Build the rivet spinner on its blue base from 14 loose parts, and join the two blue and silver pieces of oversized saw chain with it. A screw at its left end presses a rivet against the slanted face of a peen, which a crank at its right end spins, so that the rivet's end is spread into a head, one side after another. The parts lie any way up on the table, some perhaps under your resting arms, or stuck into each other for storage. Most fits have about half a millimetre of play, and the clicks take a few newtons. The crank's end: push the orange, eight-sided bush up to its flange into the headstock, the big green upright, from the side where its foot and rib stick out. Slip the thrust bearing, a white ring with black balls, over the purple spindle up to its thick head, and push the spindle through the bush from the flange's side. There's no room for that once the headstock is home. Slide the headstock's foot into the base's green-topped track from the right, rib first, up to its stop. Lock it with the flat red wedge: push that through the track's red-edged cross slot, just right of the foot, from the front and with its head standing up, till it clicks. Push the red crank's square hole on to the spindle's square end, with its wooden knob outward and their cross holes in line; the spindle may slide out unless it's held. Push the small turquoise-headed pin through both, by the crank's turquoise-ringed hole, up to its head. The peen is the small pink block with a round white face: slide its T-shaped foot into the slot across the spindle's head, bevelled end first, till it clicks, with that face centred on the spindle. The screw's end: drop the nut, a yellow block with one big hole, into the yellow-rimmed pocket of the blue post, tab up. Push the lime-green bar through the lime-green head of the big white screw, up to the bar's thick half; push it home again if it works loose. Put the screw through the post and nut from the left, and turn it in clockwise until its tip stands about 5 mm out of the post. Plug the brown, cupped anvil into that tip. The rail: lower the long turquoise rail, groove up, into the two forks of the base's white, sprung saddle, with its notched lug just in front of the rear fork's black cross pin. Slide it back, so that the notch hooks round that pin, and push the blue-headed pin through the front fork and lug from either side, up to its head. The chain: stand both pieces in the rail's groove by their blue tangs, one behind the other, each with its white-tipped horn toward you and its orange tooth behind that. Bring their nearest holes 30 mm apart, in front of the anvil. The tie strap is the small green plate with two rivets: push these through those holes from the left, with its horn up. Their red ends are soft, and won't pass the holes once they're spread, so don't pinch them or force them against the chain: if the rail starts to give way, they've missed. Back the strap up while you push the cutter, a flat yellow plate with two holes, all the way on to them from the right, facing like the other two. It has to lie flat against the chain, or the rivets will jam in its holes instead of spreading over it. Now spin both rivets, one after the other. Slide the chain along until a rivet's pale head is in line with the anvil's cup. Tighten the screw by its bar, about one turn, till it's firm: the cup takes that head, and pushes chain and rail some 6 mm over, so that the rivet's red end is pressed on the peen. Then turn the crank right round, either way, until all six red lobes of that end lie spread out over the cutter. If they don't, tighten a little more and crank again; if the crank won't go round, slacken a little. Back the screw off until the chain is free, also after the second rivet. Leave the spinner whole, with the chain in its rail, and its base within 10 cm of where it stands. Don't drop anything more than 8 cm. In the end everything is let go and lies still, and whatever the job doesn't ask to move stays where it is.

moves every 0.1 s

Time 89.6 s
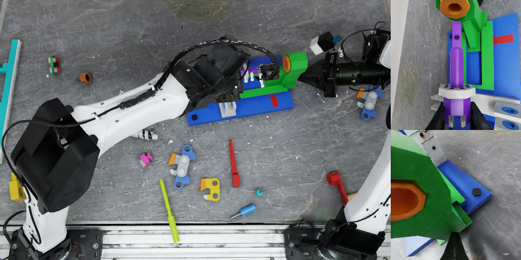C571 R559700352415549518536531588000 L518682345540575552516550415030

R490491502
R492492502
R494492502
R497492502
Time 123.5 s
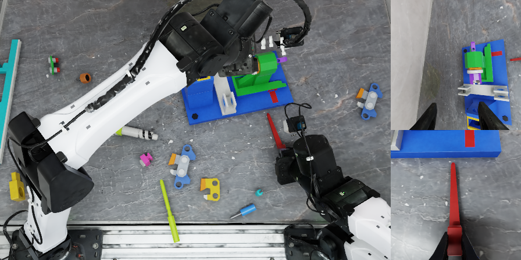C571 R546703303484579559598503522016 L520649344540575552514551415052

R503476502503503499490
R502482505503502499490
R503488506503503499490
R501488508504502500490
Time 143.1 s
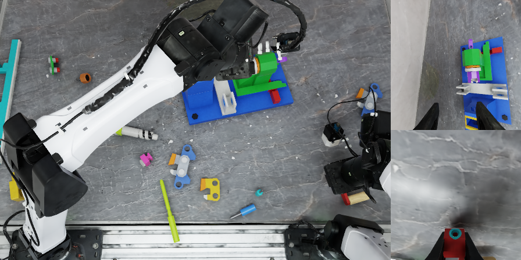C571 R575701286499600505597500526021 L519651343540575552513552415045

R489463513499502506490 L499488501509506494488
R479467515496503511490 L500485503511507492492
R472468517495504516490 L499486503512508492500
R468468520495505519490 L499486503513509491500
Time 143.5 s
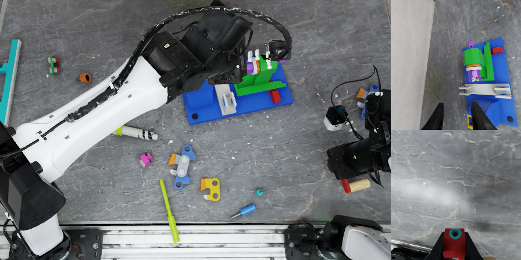C571 R571691292491600504597508524022 L517650342547569555511557419035

R465468520495505520490 L500485503514510490500
R463468521495505521490 L500484503514510490500
R471476513496504516490 L503484503511508491500
R471476513496505516490 L503483503512508491500
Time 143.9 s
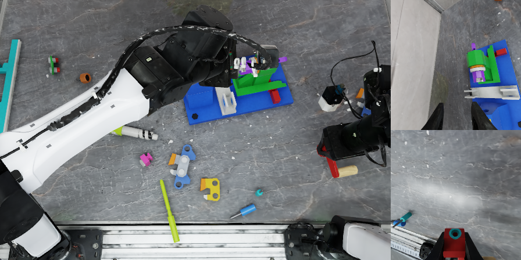C571 R563684299476597501595523520022 L515649342555560558509564424035

R469473515495505517490 L501485502514509491500
R465468522495505520490 L498487500515511490500
R473474517497504516490 L500486502512509492500
R472474516497504517490 L501483502513509491500
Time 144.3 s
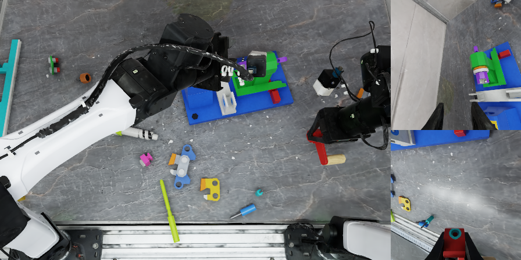C571 R556677305464593500592536516022 L513648341563551559508571430035

R469472515496504518490 L501482500514510490500
R464467522495504520490 L498485497515511490500
R472474517497503516490 L500485499512509492500
R472473516496503517490 L501482500514509491500
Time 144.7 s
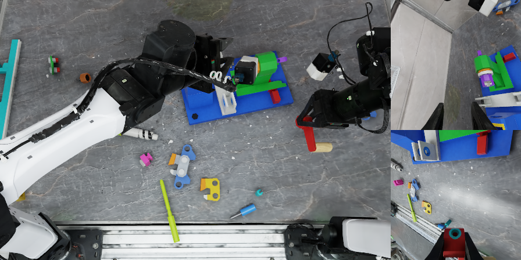C571 R549671311452587499587548512022 L512647341570541558508576436035

R470471516495504518490 L500482498515510490500
R465466523495504520490 L496485497516511490500
R472473517497503516490 L498486498513509492500
R471472516496503517490 L500483498514510492500
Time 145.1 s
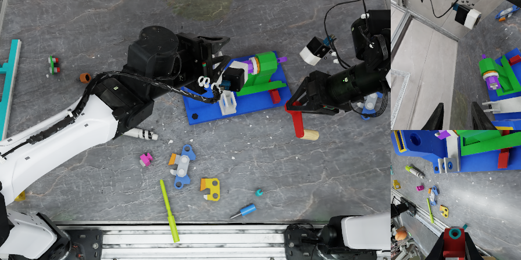C571 R542664317441580499580559508022 L510646340577530556509582443035

R470470517495504518490 L499482496515511491500
R465465524495504521490 L496484495515511490500
R472472518497503517490 L497486496512509492500
R472471517496503518490 L498485495513509492500
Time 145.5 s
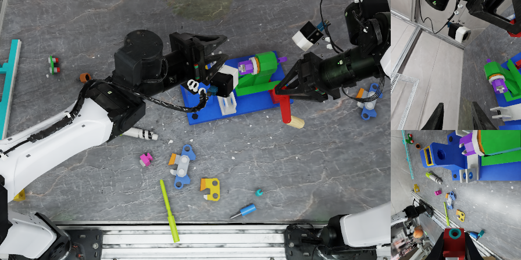C571 R535658322430572498572570503022 L509644340583519552511587451035

R470468519496504519490 L498484494515510491500
R465463526496504521490 L495487494516511491500
R472470520497503517490 L496489495513509493500
R472470520497503518490 L497489495513509493500
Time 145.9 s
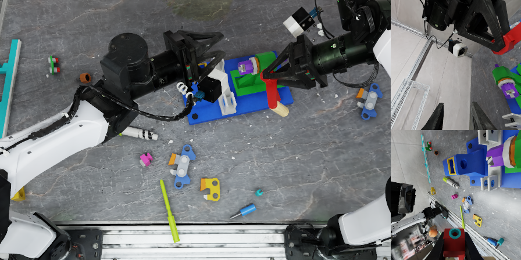C571 R528651328421562499562578497022 L507640339588506547515591461035

R471468522497503519490 L497492494513510493500
R467463527497503521490 L495497494514511493500
R473469522499502518490 L497502497510509495500
R475469521499502518490 L498504496510509495500
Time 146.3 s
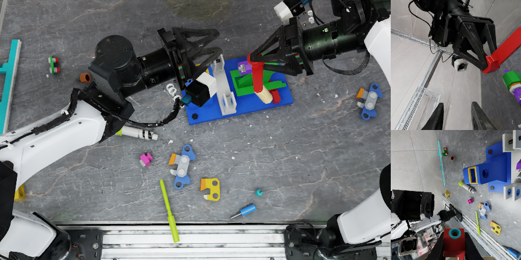C571 R520645334414551500551586492022 L505636338591494540519594470035

R476469520499502517490 L498504495510509495500
R475468522499502517490 L496504496510509495500
R476470521500501516490 L496506497509508496500
R483476516501501513490 L498506498506506497500
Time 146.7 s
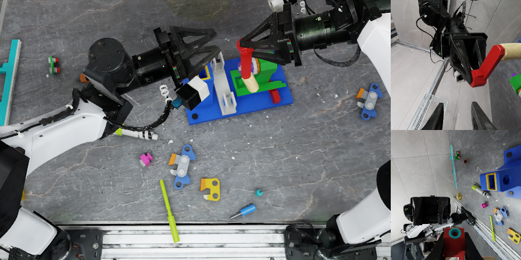C571 R515640338409541502541590488022 L504635337593485533522595479035

R485478515501500511490 L498506497505506497500
R487479513502500510490 L498508498504506497500
R487480512502499510490 L497510499503505498500
R487481511502499510490 L497512500502504498500
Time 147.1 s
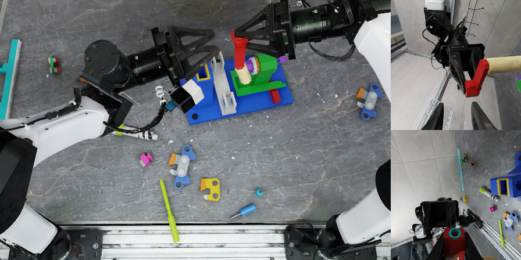C571 R512637341407536504535592486022 L503633335594479526525596485035

R488483510502498509490 L497511500502504499500
R489484509502498509490 L498511501501504499500
R489486508502498508490 L497512502501504499500
R490487508502498507490 L498512502500503499500
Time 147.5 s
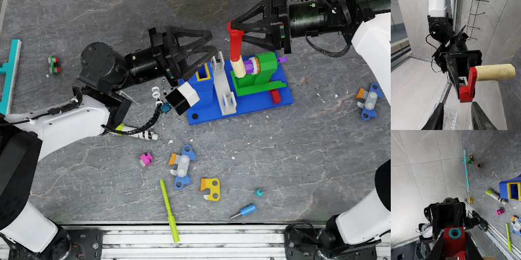C571 R510634343405532505531594485022 L502633335595476522527596489035

R492490506502498506490 L499512502
R494493504502497505490 L500512503
R495494503502497505490 L501513504497501501500
R496495502502497504490 L501515505496501501500
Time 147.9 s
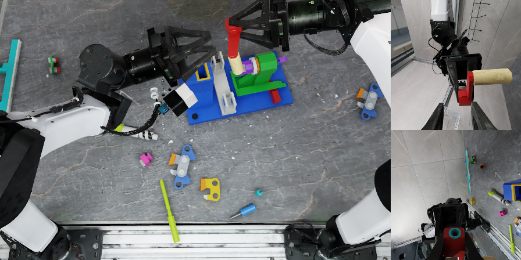C571 R509633344405531506529594485022 L502632334594474520528595491035

R496496502502497504490 L501515505495500502500
R496496502502497504490 L501513505495500502500
R497497502502497503490 L500507503497500501500
R497497501501498502490 L500506502
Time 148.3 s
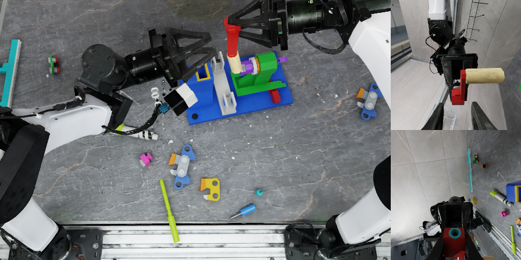C571 R509633344404528504527595486022 L502635335595475520528595488035

R498497500 L500505502
R499495500 L500503501
R500495501
R501495501
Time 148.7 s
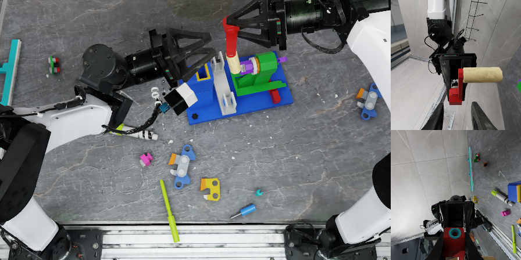C571 R508633344404527503527595486022 L502635335595476520527595487035

R501496501
hold
hold
hold
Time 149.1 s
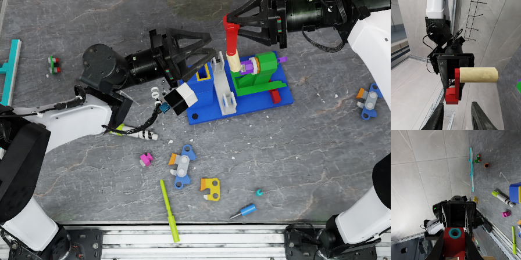C571 R508632344404527504526596487022 L502636335595476520527595487035

hold
L508498501
L514497502
L519495503500499500500
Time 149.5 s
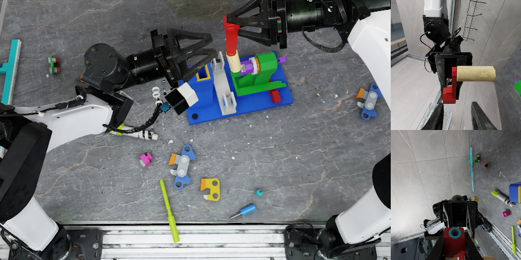C571 R508632344404527503526596487022 L503637336595477521526595485035

L517491503
L515489503
L513489505502498499500
L513489505503498499500
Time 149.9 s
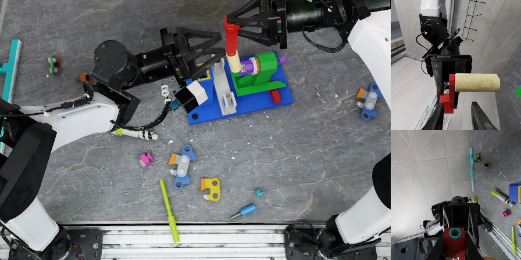C571 R508632344404527503527596487022 L507636336595478521526595483035

L513489505503498499500
L512490503503498499500
L511490503503498499500
L510490503503498498500
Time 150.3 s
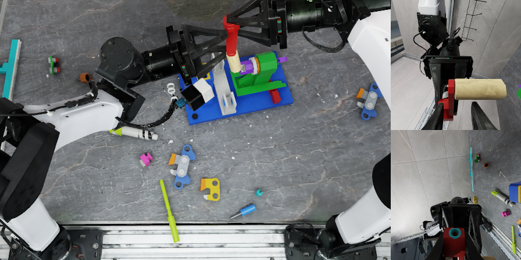C571 R508632344404527503527596487022 L509636337595478521525595483035

L508490503503499498478
L506491502504499498478
L505490501504499498489
L505493500503499499500
